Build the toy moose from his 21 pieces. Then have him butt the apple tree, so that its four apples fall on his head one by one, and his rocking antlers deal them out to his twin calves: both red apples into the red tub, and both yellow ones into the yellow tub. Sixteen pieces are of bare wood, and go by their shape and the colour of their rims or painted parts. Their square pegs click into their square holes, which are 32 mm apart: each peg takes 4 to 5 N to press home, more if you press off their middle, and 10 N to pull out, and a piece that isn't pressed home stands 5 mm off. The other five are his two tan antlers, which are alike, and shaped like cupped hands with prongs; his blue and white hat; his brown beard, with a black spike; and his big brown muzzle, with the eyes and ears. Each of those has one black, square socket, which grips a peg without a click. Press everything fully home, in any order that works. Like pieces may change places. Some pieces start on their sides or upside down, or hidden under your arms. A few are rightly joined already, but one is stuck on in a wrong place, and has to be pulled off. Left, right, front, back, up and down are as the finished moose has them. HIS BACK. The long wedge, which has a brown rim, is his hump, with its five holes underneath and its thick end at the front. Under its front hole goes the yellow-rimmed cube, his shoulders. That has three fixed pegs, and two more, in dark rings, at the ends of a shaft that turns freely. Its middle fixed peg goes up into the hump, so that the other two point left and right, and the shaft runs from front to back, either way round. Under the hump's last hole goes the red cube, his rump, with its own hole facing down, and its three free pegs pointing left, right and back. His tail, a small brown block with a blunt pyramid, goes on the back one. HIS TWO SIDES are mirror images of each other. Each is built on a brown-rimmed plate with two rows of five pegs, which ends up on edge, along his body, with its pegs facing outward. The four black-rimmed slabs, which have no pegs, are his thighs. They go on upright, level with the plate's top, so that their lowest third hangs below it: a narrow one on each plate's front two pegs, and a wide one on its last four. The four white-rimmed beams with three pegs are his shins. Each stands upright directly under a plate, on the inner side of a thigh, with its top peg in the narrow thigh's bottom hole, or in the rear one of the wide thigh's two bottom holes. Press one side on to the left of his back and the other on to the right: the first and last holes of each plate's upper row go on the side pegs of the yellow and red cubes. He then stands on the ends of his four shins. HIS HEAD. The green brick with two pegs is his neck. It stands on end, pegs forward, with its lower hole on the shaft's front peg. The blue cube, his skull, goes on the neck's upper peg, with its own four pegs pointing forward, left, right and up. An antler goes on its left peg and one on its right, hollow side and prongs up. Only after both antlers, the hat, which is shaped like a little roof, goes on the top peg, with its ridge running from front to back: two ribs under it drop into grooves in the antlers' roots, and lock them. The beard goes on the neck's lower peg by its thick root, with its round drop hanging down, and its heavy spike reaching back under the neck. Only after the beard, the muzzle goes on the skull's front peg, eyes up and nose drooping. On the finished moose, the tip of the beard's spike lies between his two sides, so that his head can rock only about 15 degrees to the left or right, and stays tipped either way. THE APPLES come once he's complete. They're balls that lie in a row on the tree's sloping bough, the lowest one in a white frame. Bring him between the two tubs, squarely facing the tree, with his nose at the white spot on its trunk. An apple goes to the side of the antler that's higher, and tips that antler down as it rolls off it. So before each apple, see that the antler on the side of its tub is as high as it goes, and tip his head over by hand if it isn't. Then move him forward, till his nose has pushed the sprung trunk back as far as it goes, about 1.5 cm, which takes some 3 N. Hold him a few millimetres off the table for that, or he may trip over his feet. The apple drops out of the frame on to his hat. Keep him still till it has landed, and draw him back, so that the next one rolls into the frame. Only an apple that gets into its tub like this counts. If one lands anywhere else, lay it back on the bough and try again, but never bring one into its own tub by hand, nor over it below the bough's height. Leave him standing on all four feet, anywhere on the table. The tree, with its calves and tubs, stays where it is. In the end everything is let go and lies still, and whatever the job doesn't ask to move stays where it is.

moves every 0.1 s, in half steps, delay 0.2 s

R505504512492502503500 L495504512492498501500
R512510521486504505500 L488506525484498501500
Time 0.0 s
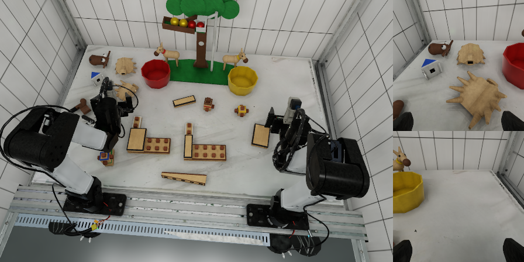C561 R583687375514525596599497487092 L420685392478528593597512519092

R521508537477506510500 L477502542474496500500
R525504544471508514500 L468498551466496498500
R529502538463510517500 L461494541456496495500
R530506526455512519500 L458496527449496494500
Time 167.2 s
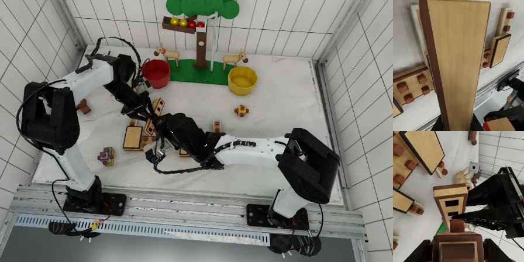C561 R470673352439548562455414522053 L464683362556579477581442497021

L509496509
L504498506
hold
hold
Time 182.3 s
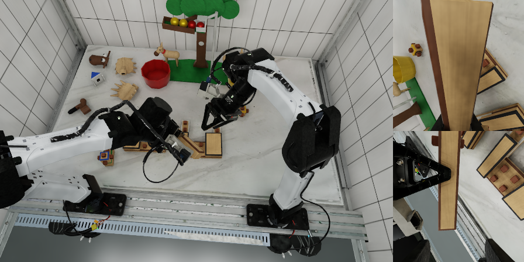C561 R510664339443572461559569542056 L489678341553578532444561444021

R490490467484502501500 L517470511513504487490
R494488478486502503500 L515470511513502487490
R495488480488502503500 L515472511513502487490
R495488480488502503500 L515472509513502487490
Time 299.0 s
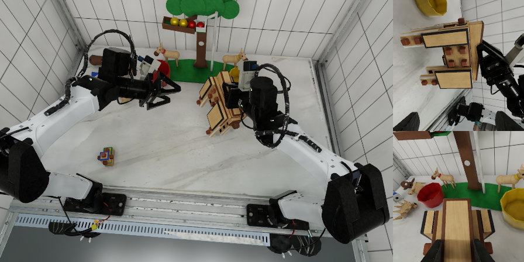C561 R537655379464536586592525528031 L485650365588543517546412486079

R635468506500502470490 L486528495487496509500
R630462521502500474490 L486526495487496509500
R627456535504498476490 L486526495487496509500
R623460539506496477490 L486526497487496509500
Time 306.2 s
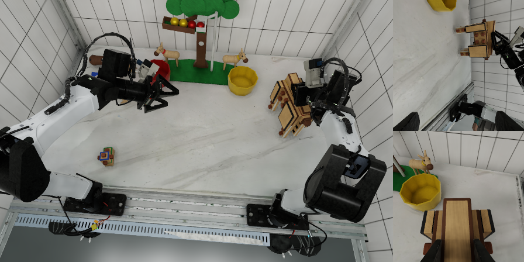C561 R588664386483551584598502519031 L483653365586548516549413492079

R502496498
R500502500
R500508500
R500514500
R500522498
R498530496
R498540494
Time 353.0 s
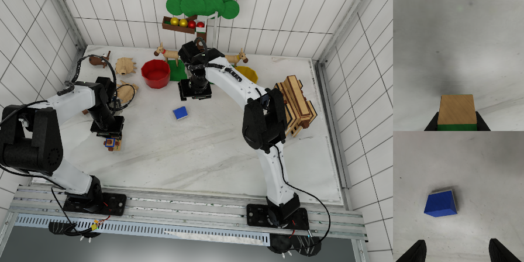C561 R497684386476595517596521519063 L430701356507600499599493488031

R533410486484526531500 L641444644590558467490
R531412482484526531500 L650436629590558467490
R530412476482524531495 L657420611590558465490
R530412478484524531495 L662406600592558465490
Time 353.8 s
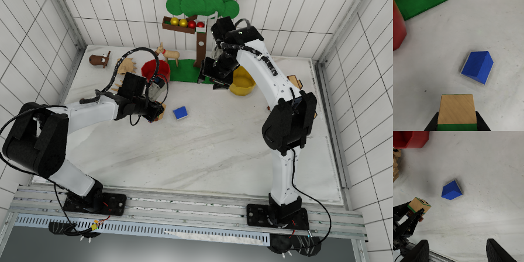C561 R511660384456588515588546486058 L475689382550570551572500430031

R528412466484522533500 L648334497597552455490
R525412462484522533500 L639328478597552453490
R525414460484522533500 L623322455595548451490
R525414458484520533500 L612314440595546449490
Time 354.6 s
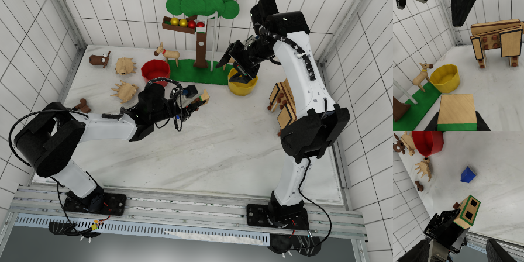C561 R523640377440578518568562460058 L511658368588511546540535415031

R527436424471524540500 L516356411569524451490
R529448406463528545500 L503376428557516458490
R509480405457522537500 L493406454542510469490
R482502421458516529500 L490430471530504476490
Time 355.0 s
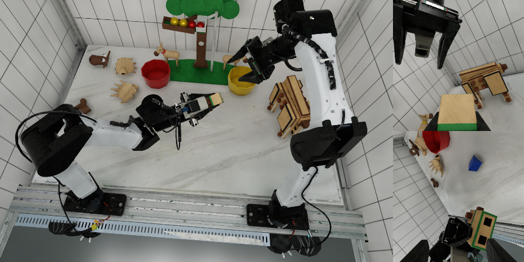C561 R530631368431570520551566445058 L517643355593483532536551422031

R462520447463506521500 L489446481523502482490
R457530461469502514500 L491456485517502485490
R469516482483500511500 L491460487515502487490
R479500491493500511500 L491460487515502487490
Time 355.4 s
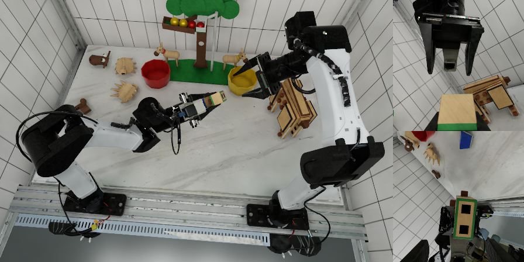C561 R528633357427567512541557429058 L517639353593477529537554425031

R488488497499500510500 L493462486515502487490
R488488497501500508500 L493462486515502487490
R490490495501498508500 L493462486515502487490
R490490495501498508500 L493464486515502489490
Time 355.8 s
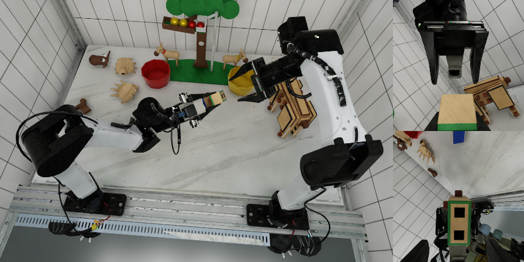C561 R527635357427567510540555427058 L517639353593476529538554425031

R490492495501498508500 L493464486513502489490
R490492495501498508500 L493464486513502489490
R490492495501498508500 L493464486513502489490
R490492495501496508500 L493464486513502489490
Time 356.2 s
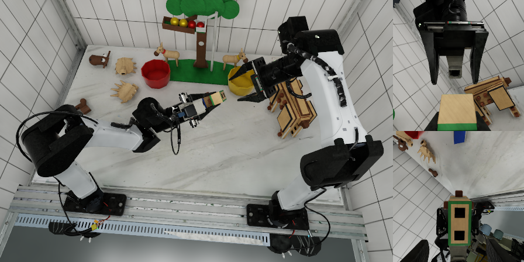C561 R527634357427567511540555427058 L517639353593476529538554425031

R490494495499496508500 L493464486513502489490
R490494495501496508500 L493466488513502489490
R490494495499496508500 L493470490511502491490
R490494495499496508500 L494478494508500493490
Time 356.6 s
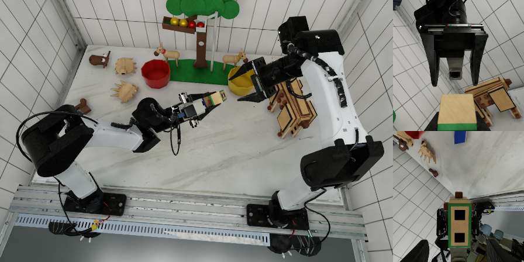C561 R527634356426567511540555427058 L517637352592473528538556426031

R490494495499496508500 L496484496506500496490
R490494495498496506500 L496486498
R490494495500496506500 L496486498
R492496497500498506500 L496488498
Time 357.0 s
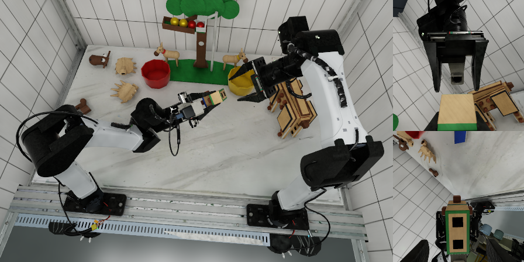C561 R527634356426566511539556427058 L517636352592472527539557427031

R492496497500498506500 L496488498
R492496497500498506500 L496488498
R492494497 L496488498
R492494497 L496488498
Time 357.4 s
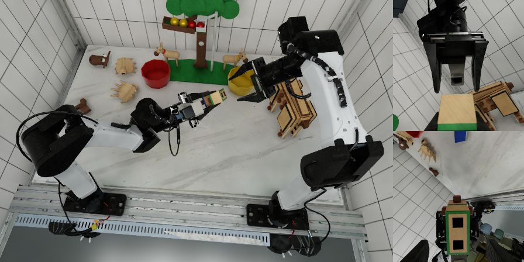C561 R527634356426566511539556427058 L517636352592471527539557427031

R494494496 L496488498
R494496496 L498490500
R496496496 L498490500
R496498496 L498490500
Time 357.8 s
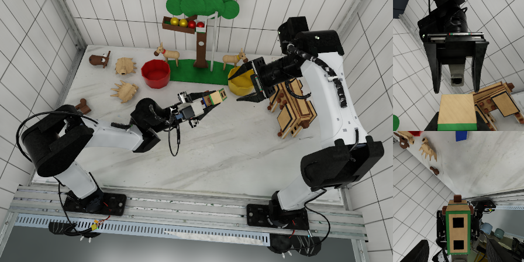C561 R526634356425565510539556427058 L517635351592471527539557428031

R496498496 L498492500
R496498496 L498492500
R496496498 L498492500
R496496498 L498492500
R496496498 L498492500
R496498498 L498492500
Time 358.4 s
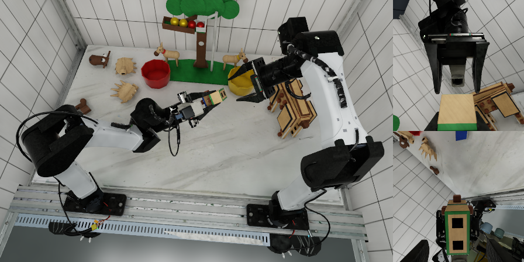C561 R526634356425565510539556427058 L517635351592471526539557428031

R496498498 L498492500
R496498498 L498492500
R496498498 L498494500
R496498498 L498494500
L498496500
L498496500
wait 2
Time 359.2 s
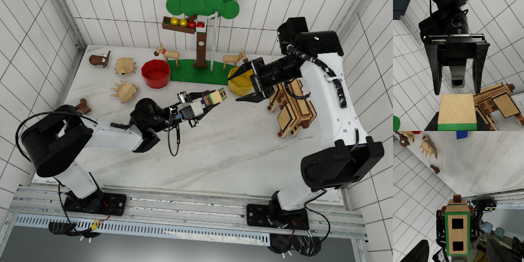C561 R526634356424564510538557427058 L516635351592470526539557428031

hold
R486512501
R476522502
R476520504
R479518512
R485516517506504496500
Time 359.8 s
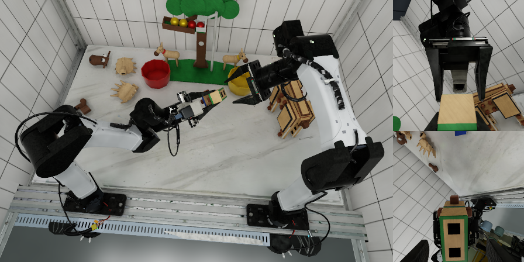C561 R522636355423564508539556427058 L516634351592470526539557428031

R485518513504504496500
R489516513504504496500
R491516515504506496500
R493514515506506496500
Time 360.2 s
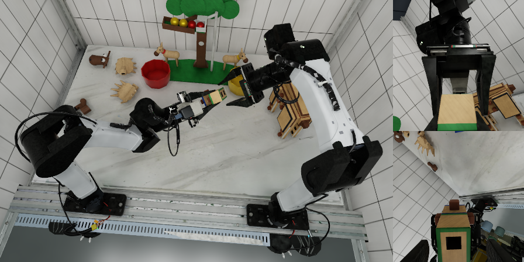C561 R519639355423563508539556427058 L516634351592470526539557428031

R493514515506504494500
R497510514506504494500
R501508514504504494500
R505508512504504496500
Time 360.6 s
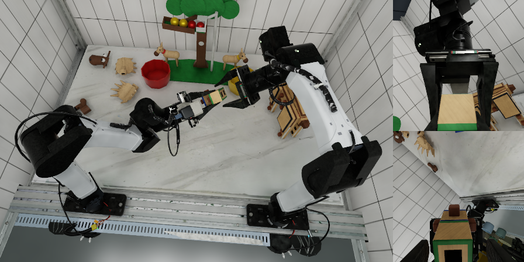C561 R517640356423564509539557427058 L516634351592470526539557428031

R507508510502504496500
R507508508502504496500
R505504508
R502500506502502498500
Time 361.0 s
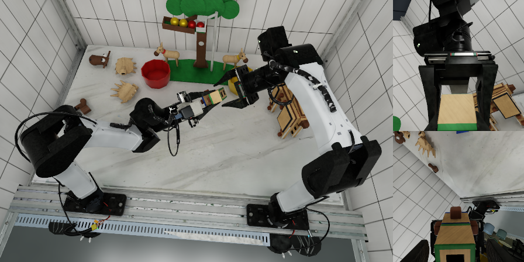C561 R517640356423564509538557427058 L516634351592470526539557428031

R502500506
R502500506
R502500506
R502500506
R502502506
R502502506
R502500506
R502500506
R502502506
R502502506
R502500506
R502502506
R502502506
R502500506
R502500506
R502502506502500498460
R502502506502500498460
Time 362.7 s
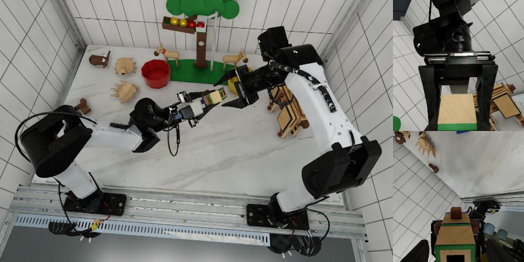C561 R517640356423563509538557427058 L516634351592470526539557428031

R502500506502502498461
R502502504502502498470
R502502504502502498470
R502502504502502498470
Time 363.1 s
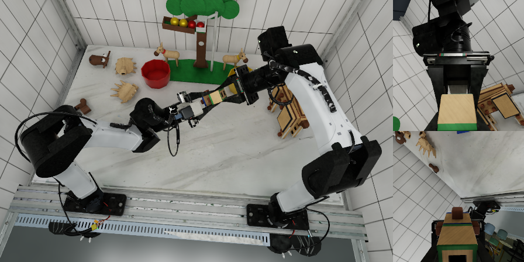C561 R516640356423563510538557427031 L516634351592470526539557428031

R502502504
R502502504
R502502504
R502502504
R502502504
R502502506
R502502506
R502502506
R502502506
R502502506
R502502504
R502502504
R502502504
R502502504
R502502504
R502502504
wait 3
L500500502500500500523
L500500502500500500523
L502500500500500500521
R498498496
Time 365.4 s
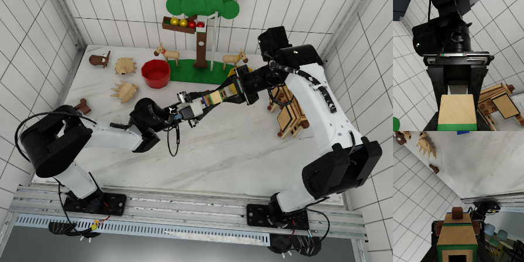C561 R517641357425565512538557428031 L516634351592470526539557428052

R498498494
R498498494 L502502502
R498498494 L500504502
R496498494 L502504502
R512492505496504502490 L502502502
R529484516496510502490
R554474530496518502490 L480510495
R571464539498524502490 L457518489
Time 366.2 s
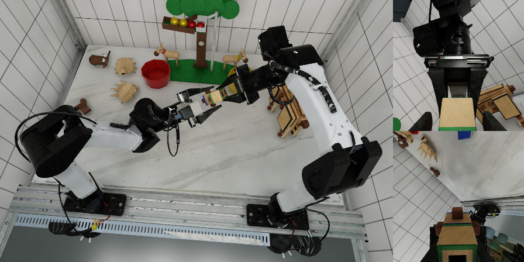C561 R520640359425565515535558426031 L516634351592469526539558428053

R575464537496526502490 L439532490494500502500
R570470527494522502490 L434538501490500505500
R553478516494516502490 L457546541471498508506
R539486509492512503490 L481552576451496512506
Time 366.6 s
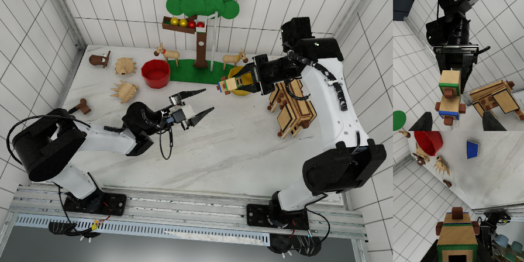C561 R531635366428564527524559423031 L508637351591470529542557429053

R518492501494504502490 L494568613431490515510
R504496498494500504490 L498584637415486518507
R498498496496498504490 L487606647403480517511
R498498496496498504490 L475626648393476518507
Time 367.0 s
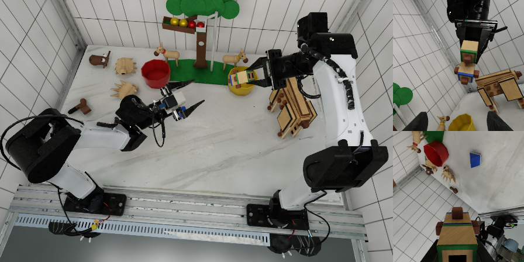C561 R537633367430565531520558421031 L503639365589479541546543422065

R498498496496498504490 L456634642389470514511
R498498496496498504490 L442634637386464510507
R496498496496498504490 L423634622388458506511
R496498496496498504490 L412634609388456502507
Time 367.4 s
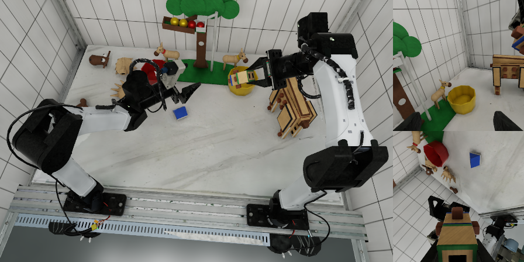C561 R537633367430565531519558421031 L497650389581505558558509419079

R496498496 L398632590390452498510
R496498496 L391628576391448494507
R496498496 L384622557393444492500
R496498496496498504490 L379618543395442490500
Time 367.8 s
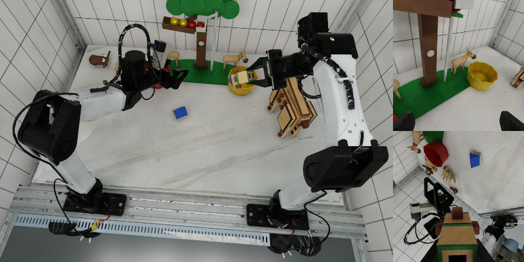C561 R537633367430565531519558421031 L481662408565533568576474440092

R496498496496498504490 L373612523399438487500
R498498496 L370608509401436487500
L369604490403432485500
R498496500 L368598478403430485500
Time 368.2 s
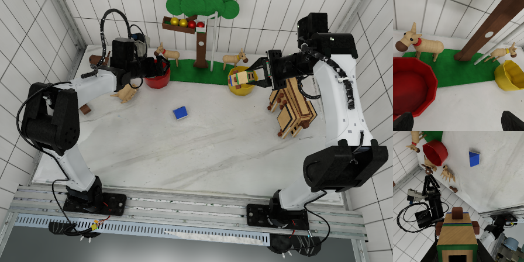C561 R536633367429564529519557420031 L461672418547558566586452482092

R498494500 L369598459405428485500
R498494502 L370600447407426485500
R498496502 L383602434413430484500
R498496500 L397602429419434486500
